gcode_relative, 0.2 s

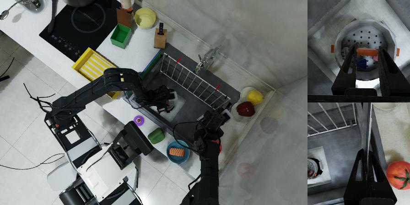R 487 -129 380, 61 0 -79, -1 -100 -1, 3. L 421 93 136, 47 -24 -85, -46 -89 0, 24. Camera 218 -44 1320, 12 15 -98, 78 -62 0

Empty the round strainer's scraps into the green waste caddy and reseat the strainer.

T1 G91 G1 X0.0 Y0.0 Z0.0 A0.0 B0.0 C0.0 S0.0
T2 G91 G1 X-0.6 Y6.5 Z38.6 A1.6 B0.0 C-1.8 S0.0
